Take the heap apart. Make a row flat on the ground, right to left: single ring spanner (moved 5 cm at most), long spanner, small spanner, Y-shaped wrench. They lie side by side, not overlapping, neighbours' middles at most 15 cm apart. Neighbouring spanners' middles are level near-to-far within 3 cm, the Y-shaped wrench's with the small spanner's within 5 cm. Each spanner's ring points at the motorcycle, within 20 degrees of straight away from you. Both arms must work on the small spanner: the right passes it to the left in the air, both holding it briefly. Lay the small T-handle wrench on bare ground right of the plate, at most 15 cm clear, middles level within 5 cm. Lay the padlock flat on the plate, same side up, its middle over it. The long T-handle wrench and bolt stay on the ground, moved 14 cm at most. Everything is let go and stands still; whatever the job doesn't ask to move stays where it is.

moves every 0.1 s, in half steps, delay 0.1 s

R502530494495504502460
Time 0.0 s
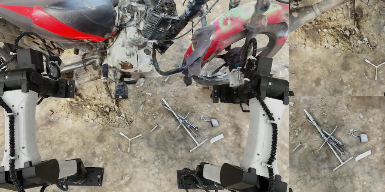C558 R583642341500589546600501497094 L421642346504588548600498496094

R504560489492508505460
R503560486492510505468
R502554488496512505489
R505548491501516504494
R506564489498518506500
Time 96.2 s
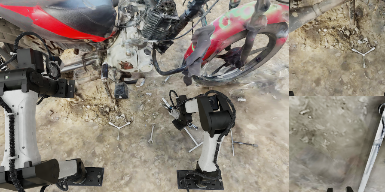C558 R562741348501600498579500561013 L421642346504588548600498496094

R568494540501456503500
R564504530497458501500
R554510520495462502500
R546510519495466502500
R534508512497474503500
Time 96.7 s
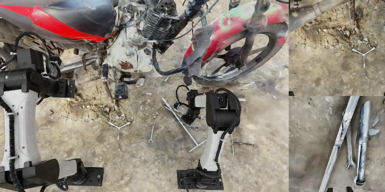C558 R574741356501600500564499576013 L421642346504588548600498496094

R523512506497480503500
R516518502497484503500
R515518501499490504500
R515518501499494504500
R512516507
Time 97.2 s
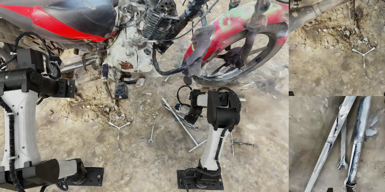C558 R577743356501600498557501582013 L421642346504588548600498496094

R510518508
R509520512
R508518514505498504500
R508518518508498503500
R508514518508500503500
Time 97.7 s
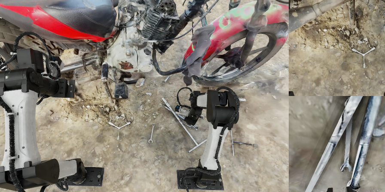C558 R577746355501600495556504583013 L421642346504588548600498496094

R508508518508500503500
R508506518508500503500
R509504516508500503500
R507504515508500503500
R507504515508500503500
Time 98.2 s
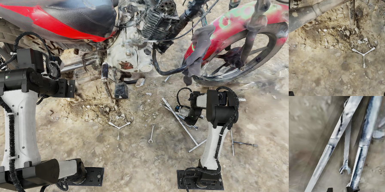C558 R577747355501600496556503583013 L421642346504588548600498496094

R508504514508500503500
R508504514506500502500
R509504512505500504500
R507504511505500504500
R507504511505502504500
R507504511505502504500
R507504511505502504500
R507504511505502504500
R507504511505502504500
R507504511505502504500
R505504510
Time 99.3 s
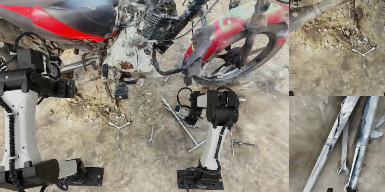C558 R578747356501600497557502582013 L421642346504588548600498496094

R501502509
R497500508
R496498505
R496498505
R497500503
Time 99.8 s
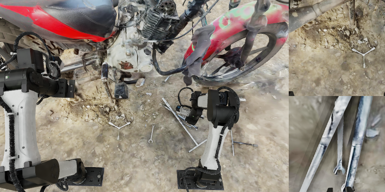C558 R579748357501600498557501582013 L421642346504588548600498496094

R497498503
R495500502
R495500502
R495500502
R495500502
R495500502
R496498501
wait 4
R500520500
R500540500
R501554498
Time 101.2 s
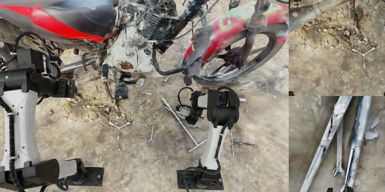C558 R578749357500600499556501583013 L421642346504588548600498496094

R503554499
R502540505
R503530510
R503524510
R504518508
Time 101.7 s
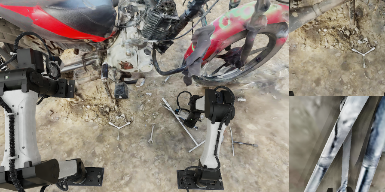C558 R578758356500600497556502583013 L421642346504588548600498496094

R502516505503502499509
R501516503503502499509
R501514503500502500506
R502516501
R502518501
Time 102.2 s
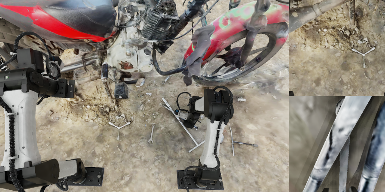C558 R578761357500600498556502583021 L421642346504588548600498496094

R501516503
R503512503
R503512503
R502512501
R502512501
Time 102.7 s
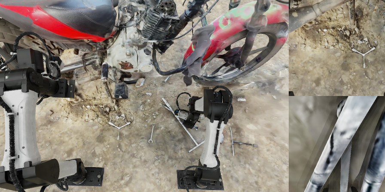C558 R578762357500600497556502583021 L421642346504588548600498496094

R502512501
R502512501
R502512501
R502512501
R502512501
R502512501
R502512501
R502512501
R502512501
R502516501501502498505
R502520501503502499505
R502522501
R504522501
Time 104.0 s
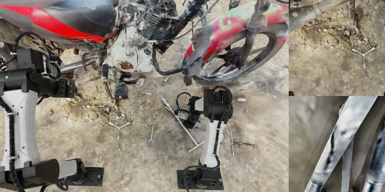C558 R578762356499600497556503583025 L421642346504588548600498496094

R504520501
R504520501
R504520501
R504520501
R504520501
R504522501
R504520501
R504520501
R504522501
R504522501
R504520501
R504516501503502497475
R504510501503502497475
R499510496500500500490
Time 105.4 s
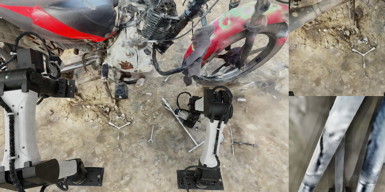C558 R579762358500600500557500582006 L421642346504588548600498496094

R498510487496500499495
R498510487496500499494
R498510487496500499494
R498510487
R498510489
R498510489
R498510489
R498510489
R498510489
R498510489
R498510489
R498510489
R498510489
R498510489
R501508485496506499494
R504506482496510499494
R506504479496514499494
R509502476496518499494
R510502472496520499494
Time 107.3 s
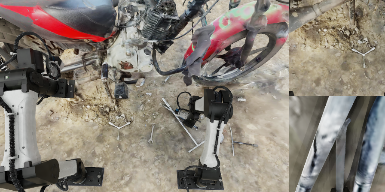C558 R579762358500600500558500581007 L421642346504588548600498496094

R514500469496522499494
R521498461496524499494
R528494453494524498494
R537492439492524497494
R500500500500500500494
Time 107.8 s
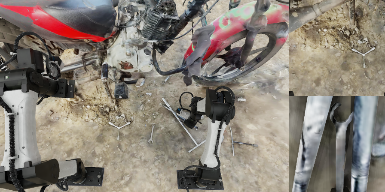C558 R580762358497600502565500576007 L421642346504588548600498496094

R500500500500500500495
R496500505
hold
R499500504
R499500504
R504488501 L500500500500500500474
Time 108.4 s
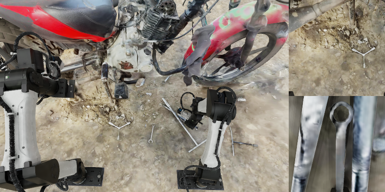C558 R581762357496600502566501575007 L421642346504588548600498496094

R507476498 L500500500500500500474
R516468485498504495495 L500500500500500500486
R525462473495506492495
R533444463493506491495
R540428455493508489494
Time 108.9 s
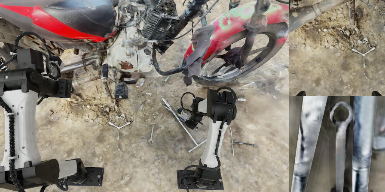C558 R581761356496600502567501574007 L421642346504588548600498496069

R532406459495506492494
R524394462498504495494
R516392461
R492398457505510504494
R468406452511518510494
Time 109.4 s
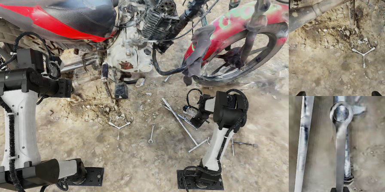C558 R587744354499600506570497571007 L421642346504588548600498496069

R463432455510516512494
R448436468517522519494
R438438477523526523494
R424428481528530527494
R417420493535530532494
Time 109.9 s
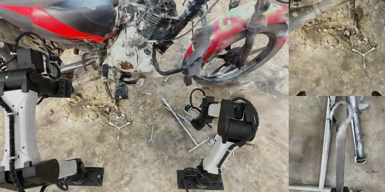C558 R580734346492599513578498562007 L421642346504588548600498496069

R438436507529524526494
R439440503528522529494 L513500494507498492500
R432438499526522533494 L526502488514496484500
R440446495523518530494 L528502489514496484500
R435436498524518534494 L538492488524496475500
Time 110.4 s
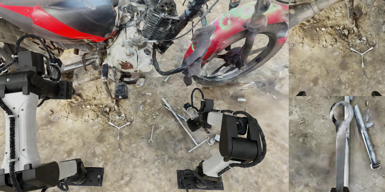C558 R568723344479593530586503550007 L423644343506587549600494498069

R433432497524518539494 L550488493531494467500
R439442493520514533494 L546494496528496470500
R433436490520512537494 L550488497529496466500
R429434491521512542494 L555484501532498460500
R438442488519510537494 L551490501526500465500
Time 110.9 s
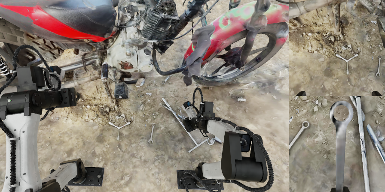C558 R558714343466584541589515542007 L430645339517578560598478500069

R434434489517508540494 L556484497527502461500
R430430487516506544494 L560482499530504458500
R437438486513504539494 L554486498526504463500
R434434482512502543494 L557482495525508460500
R431430479511502546494 L561478497526510458500
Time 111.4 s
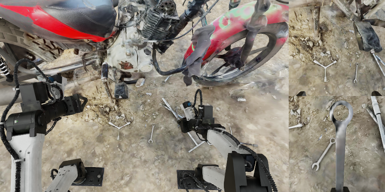C558 R549706340453574547587530540007 L438646336530567568592460498069

R437438479511500540494 L553482496520510463500
R434432476509498544494 L557480491521512459500
R432428475507496545494 L561478490522514457500
R441436476506496541494 L555482490518514462500
R438430473506492543494 L558478487517518459500
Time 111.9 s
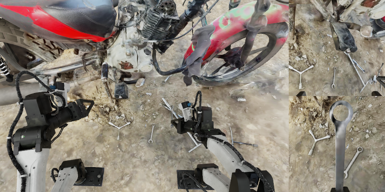C558 R539696336438561549578548539007 L446647332546552572580441491069

R434428470502490546494 L560474488518518457500
R442436472505490540494 L553482489514518462500
R440430467504488542494 L557478485514522461500
R438426465501486545494 L557474483515522459500
R446432467503486539495 L552478485513522464500
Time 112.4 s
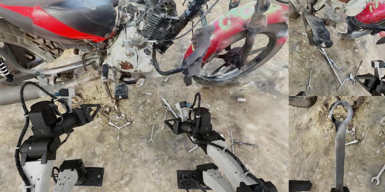C558 R527686331422546543562567540007 L456647329563534569562424480069

R445426465500482540494 L554478479511524464500
R443424458498480542494 L556472480513526460500
R451432461500482536495 L550478480510524466500
R447426457500478536494 L551476478509528465500
R447422453496476539494 L554468475509530463500
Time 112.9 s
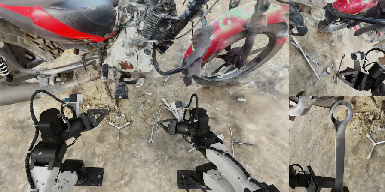C558 R519678326412533534545580540007 L465648325576521561544414474069

R456432458500478534494 L547474477509528469500
R454426456498476533494 L551474472507532469500
R452424451496472535494 L553470471508534467500
R459434455498476529494 L546474472508530473500
R459432455496474528494 L546478474507530475500
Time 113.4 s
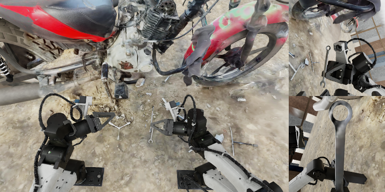C558 R510669320404519519526589537007 L474649321589507546523407470069

R463430457496474528494 L542476477506528477500
R465432457497474526494 L541482476506528479500
R471444464502478524494 L538490482504522482500
R479454471505482521494 L533490486508516484500
R482464474508484520494 L531494490509512488500
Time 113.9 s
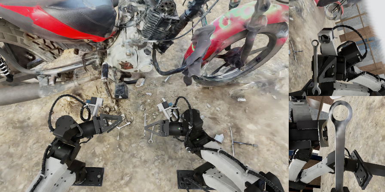C558 R503664314401510505511595530007 L482649317595497531507405470069

R487470476509488516494 L520494497508506490500
R494478476510492514494 L514492503510500491500
R497488478510494512494 L511496504509496493500
R499498480509496510494 L512500507507496494500
R500502483508496507495 L512502507507496494500
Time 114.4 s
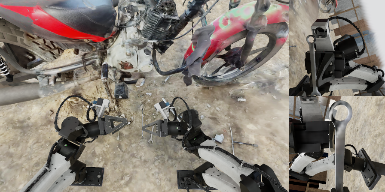C558 R501663313400505501505595529006 L487650316597494524502405469069

R500500483510496508494 L511506510506496496500
R500496483512496509494 L508502507506496496500
R500494483510496508494 L504496506507494494500
R502488482510496508494 L501492504508494495500
R502484482510496508494 L499494504506496496500
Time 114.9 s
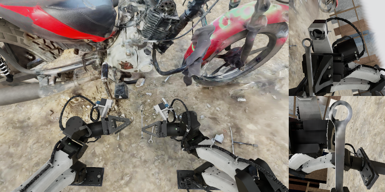C558 R501665313400505500505596529007 L489652317597494524502405470069

R502486482510496508494 L499492504506496496500
R502486484511498506494 L499494504506496496500
R502488484509498505494 L499494504506496496500
R502488484509498505494 L499494504506496496500
R502488484509498505494 L499496504505496498500
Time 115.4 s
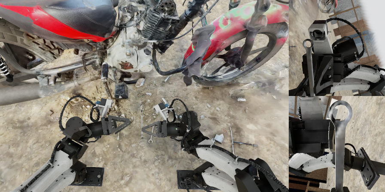C558 R501665313400504500504595530007 L489652317597494524502405469069

R502488484509498505494 L499496504505496498500
R502488484509498505494 L499496504503496497500
R502488484509498505494 L499496504503496497500
R503488486509498505494 L499496504503496497500
R503486491509500505494 L499496504503496497500
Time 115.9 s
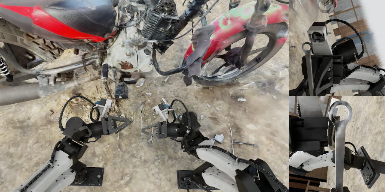C558 R501665311400504499504595530007 L489652317597494524502405469069

R501488496507500505494 L499496504503496497500
R501492498 L499496502503496497500
R501494498
R501496498
hold
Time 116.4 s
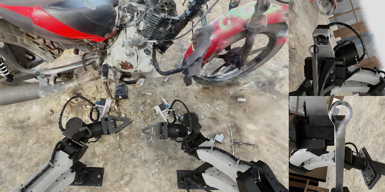C558 R501664311400503499502595533007 L489652317596493526502405468069

hold
hold
L520510503
L537520509
L534518510
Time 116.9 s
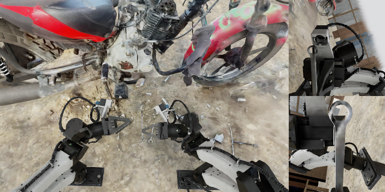C558 R501664311400502499502594533007 L492652316597491524500406467069

L533522521
L527510520507494498500
L529504515510496497500
L520502514510496497500
L517498513511496498500
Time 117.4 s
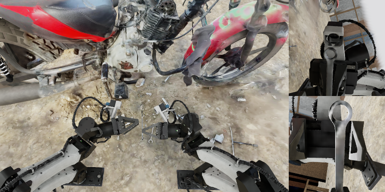C558 R501663311400502499501594533007 L498658319597494525502404472069

L515500512511496498500
L516502510509498499500
L511500506508498501500
L511500506508498501500
L512500507508498501500
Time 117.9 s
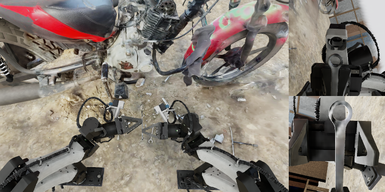C558 R501663311400502499501594533007 L500659320596493525501405470069

L516504508506498500500
L514502509506498500500
L510496508509498499500
L504492508509498499500
L502492505509500499500
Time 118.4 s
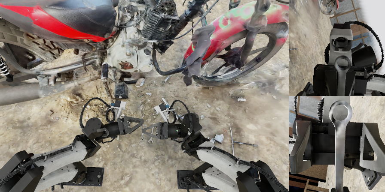C558 R501663311400502499501594533007 L502660320596493526501405470069

L502494505506500500500
L502496505506500500500
L503498503
L502498505
L502498505
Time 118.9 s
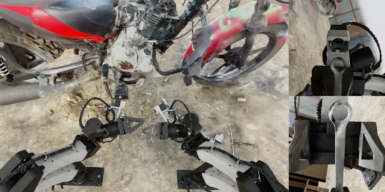C558 R501663311400502499501594533007 L502659320596492526500405469069

L502500505
L502500505
L502500505
L503500503
L502500505
L503498503
L503498503
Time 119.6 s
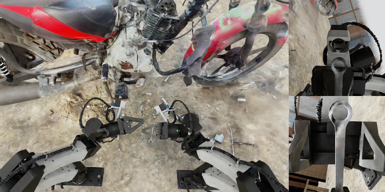C558 R501663311400502499501594533007 L503660320596492526501405469069

L503498503504500501460
L503498503504500501460
L503496503504500501460
L503496503504500501470
L503496503504500501480
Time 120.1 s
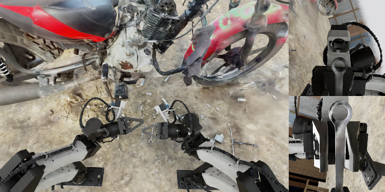C558 R501663311400502499501594533007 L503660320596492526501405468007

L503496503504500501494
L503496503502500501495
L503496503502500501495
L503496503
L503496503
L503496503
L503496503
L503496503
L503496503
L503496503
L501496503
L501496503
L501496503
L501496503
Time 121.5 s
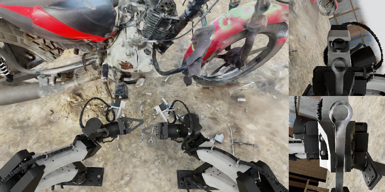C558 R501663311400502499501594534006 L503660320596492526501406467006

L501496503
L501496503
L501498503
L501498503
R498502499498500499531
R498502499498500499531
R500502500498500499522
L498506499
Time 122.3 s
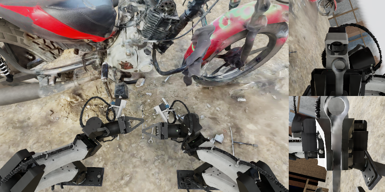C558 R501663310400502499501594534035 L503658321596491526501406466006

L498508499
L498508499
L498508499
L498508499
L499506497
L499506497
L499506497
L498506499
L496506499
L497504497
L499506497
L499506497
L497504497
L497504497
L497504497
R529500502 L497504497
R559500502 L496504499
R558498500 L496504499
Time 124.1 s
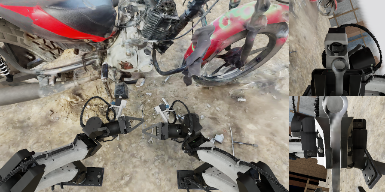C558 R504663311400502501502594533035 L503659321596492526501406467006

R562496499503508497500 L483518494496498505495
R568496501503514492500 L470534489493496512495
R562500506503516492500 L468536488493496512495
R551506512502522488500 L469568491489492524495
R543510518499528485500 L479600494481488536495
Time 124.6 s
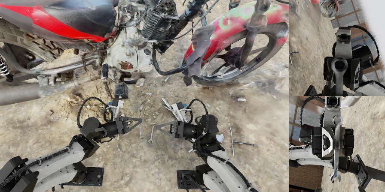C558 R517661314401503513508593535035 L500659320596495528505406467006

R532502516502524488500 L482596496481490534495
R538490524508530484500 L482604498482488538495
R545488534508536479500 L481612495484488545495
R558484538510544472500 L479622492483488551495
R564486536510546467500 L479622492486488557495
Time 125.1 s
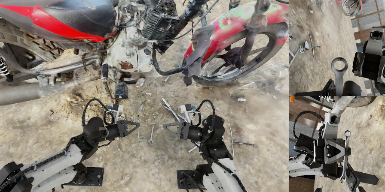C558 R525661317406512532523591533035 L498675321592520534528407478006

R566494530505544463500 L478616496488490557495
R566502528502544460500 L477608498491492559495
R570502524501540458500 L480600503494494557495
R572500520501538456500 L480596501496498558495
R575498517500536453500 L478594501498500559495
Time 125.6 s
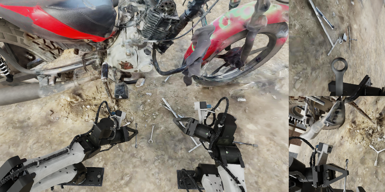C558 R537660323421528555547584526035 L495693320580550535557419486006

R572498512499532451500 L478590501498502557495
R574498508494530447500 L477586500500504558495
R576500508490528445500 L477584500500506558495
R579502505488526445500 L477580500501510556495
R582502502486524444500 L475580499501510556495
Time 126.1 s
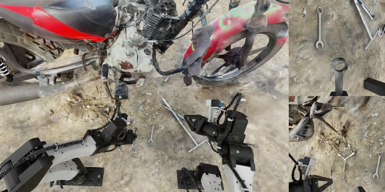C558 R549658325444548568573568512035 L493709320559575531581443485006

R582500498482520444500 L473580499501512556495
R580498495480518444500 L472578496500514558495
R579496493478514443500 L472576496500516558495
R581496487476514444500 L470576495500516558495
R582494485474510444500 L467578498500518558495
